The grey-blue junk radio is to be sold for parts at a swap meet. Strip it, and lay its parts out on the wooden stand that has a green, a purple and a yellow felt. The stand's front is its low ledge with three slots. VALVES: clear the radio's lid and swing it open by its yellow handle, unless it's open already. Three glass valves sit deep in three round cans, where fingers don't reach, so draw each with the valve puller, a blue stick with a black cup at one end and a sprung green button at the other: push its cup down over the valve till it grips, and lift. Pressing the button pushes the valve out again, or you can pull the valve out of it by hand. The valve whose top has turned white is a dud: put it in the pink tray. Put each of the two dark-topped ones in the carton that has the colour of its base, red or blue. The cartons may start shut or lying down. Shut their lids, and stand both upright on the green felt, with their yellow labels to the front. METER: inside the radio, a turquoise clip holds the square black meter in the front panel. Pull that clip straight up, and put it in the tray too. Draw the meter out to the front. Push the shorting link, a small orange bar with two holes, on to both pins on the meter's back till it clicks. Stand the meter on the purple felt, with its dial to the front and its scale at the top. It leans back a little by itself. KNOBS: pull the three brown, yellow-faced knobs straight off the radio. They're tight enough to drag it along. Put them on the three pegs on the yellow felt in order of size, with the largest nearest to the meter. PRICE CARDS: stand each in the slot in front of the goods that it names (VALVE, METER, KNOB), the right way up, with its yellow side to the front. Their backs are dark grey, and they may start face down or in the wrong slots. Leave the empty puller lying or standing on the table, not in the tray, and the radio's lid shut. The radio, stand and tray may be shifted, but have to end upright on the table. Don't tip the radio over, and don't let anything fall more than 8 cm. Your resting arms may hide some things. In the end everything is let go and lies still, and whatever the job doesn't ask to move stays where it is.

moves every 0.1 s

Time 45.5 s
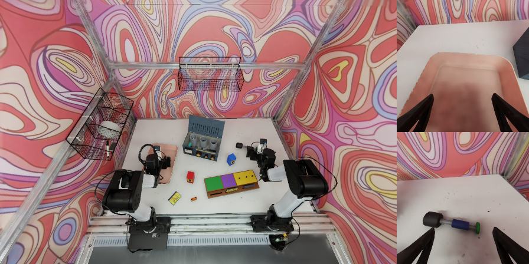C550 R591704390502535594600505496091 L439711378496552585600505502091

R497507491493500502500
R494515481486500503500
R488512469481499506500
R483507460480499509500
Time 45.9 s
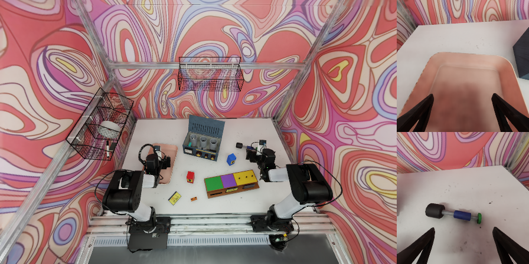C550 R590706386501544590600506496091 L439711378496552585600505502091

R480504454478499510500
R479506451476500510500
R480509446475501508500
R482509444475503506500
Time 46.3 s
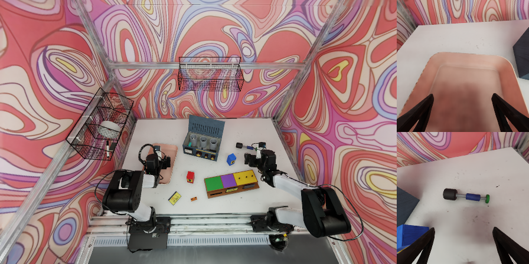C550 R583702374494557582599514497091 L439711378496552585600505502091

R483504441476505503500
R484500440478507499500
R482496440484508496500
R483494439488508493500
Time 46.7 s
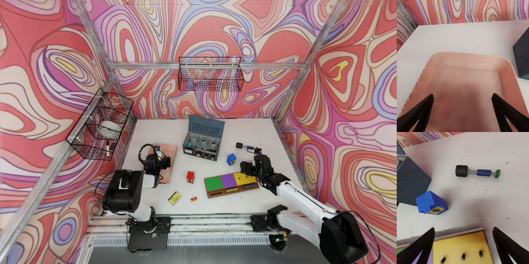C550 R571701354491571569599515497091 L439711378496552585600505502091

R486496443494508492495
R489494451499508492495
R492494458504508493500
R493494463507508494500
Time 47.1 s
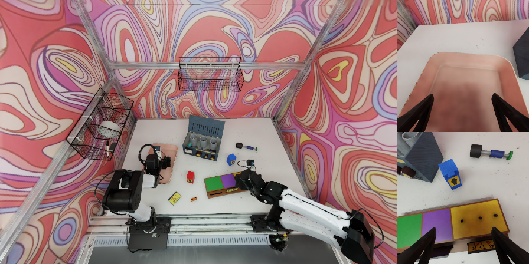C550 R560701336492574567600509502087 L439711378496552585600505502091

R493494467510507496500
R493494469512506498500
R491495470514504500500
R489496470516502501500
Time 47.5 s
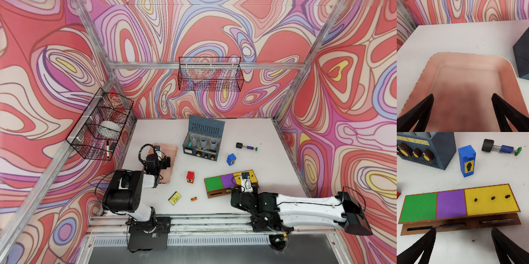C550 R553703323489569571599506510087 L439711378496552585600505502091

R489497473516498499500
R488497476515495498500
R488497489513497501500
R487498498511500504500
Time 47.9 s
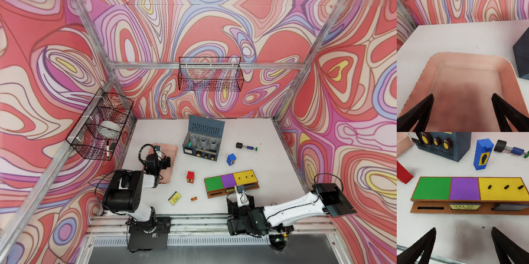C550 R547707313484564575598501519087 L439711378496552585600505502091

R494497508509502503500
R500497512508502500500
R504495511507501499500
R508495510507501497500
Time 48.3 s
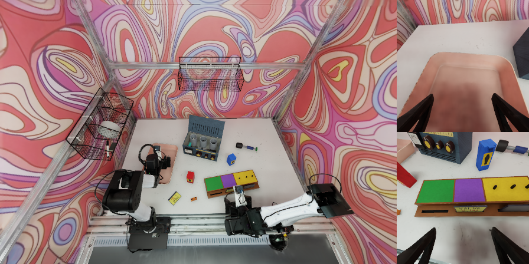C550 R544708314483562577598505518087 L439711378496552585600505502091

R508495508507500496500
R508494508507501496500
R509494508507501495500
R510495508506501495500
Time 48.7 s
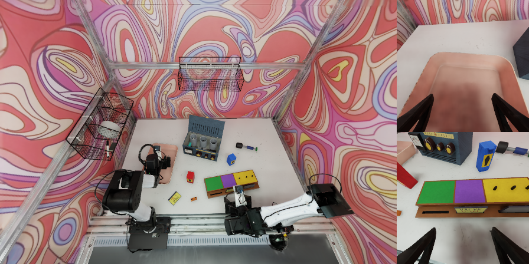C550 R544707314483560578598505518087 L439711378496552585600505502091

R509496506505500495500
R508497504504500496500
R505498502502500497500
R503499501
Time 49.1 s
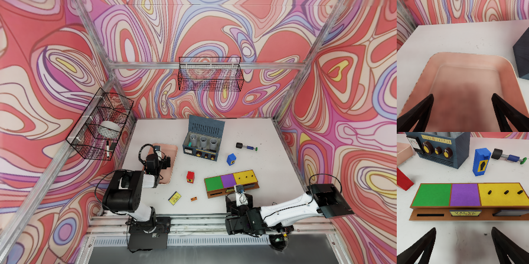C550 R546706316485558580598501518087 L439711378496552585600505502091

hold
hold
hold
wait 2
R497501502
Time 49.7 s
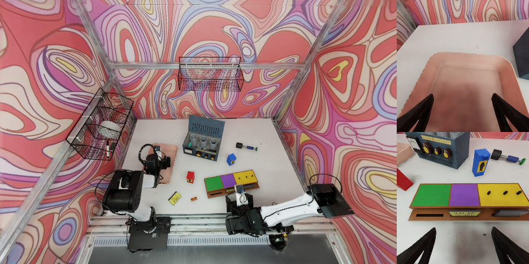C550 R547706316485558580598500518087 L439711378496552585600505502091

R495502505499498501500
R494503507
R493504508499498502500
R491504507498498502500
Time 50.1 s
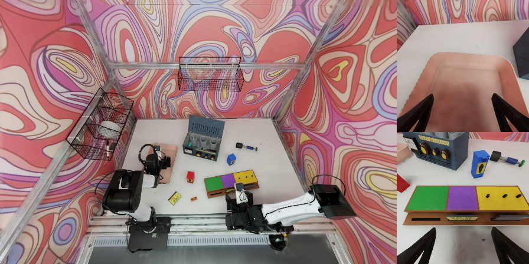C550 R547707319486557581598499517087 L439711378496552585600505502091

R491504507497498503500
R490505506497498504500
R489507505497498504500
R488508504497498504500
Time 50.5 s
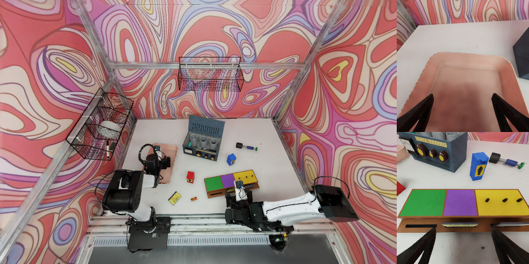C550 R548707322487556582599499517087 L439711378496552585600505502091

R488509504496498504500
R488510504496498504500
R488511504496498504500
R490511503496498503500
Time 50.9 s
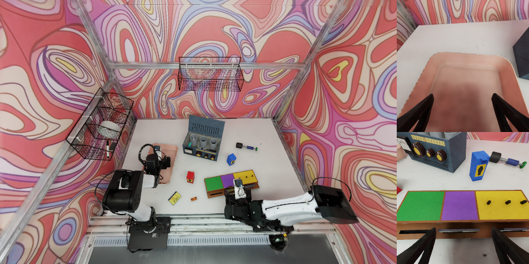C550 R547709325488556582599499516087 L439711378496552585600505502091

R491510502496498502500
R491508500496498503500
R490506498496498503500
R491505497496498503500
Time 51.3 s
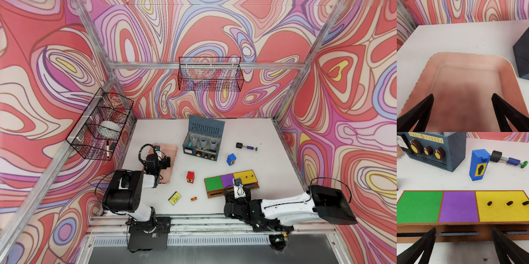C550 R547711326488557582599498516087 L439711378496552585600505502091

R491505497496498503500
R491504497496498504500
R491504497496498504500
R493503498497499503500
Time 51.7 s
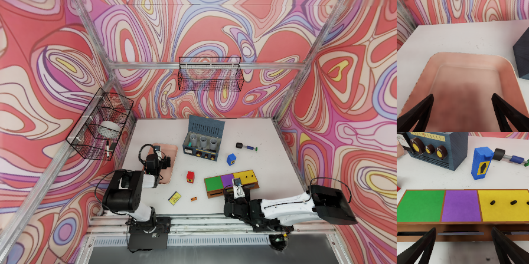C550 R546711325486558580599500517087 L439711378496552585600505502091

R495503498498499502500
R497502499
hold
hold
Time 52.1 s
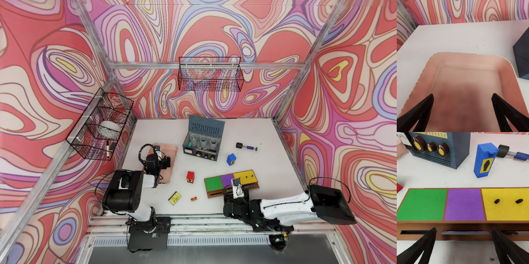C550 R545712325485559579598501518087 L439711378496552585600505502091

hold
hold
hold
R501499500500500499462
R501499500500500500462
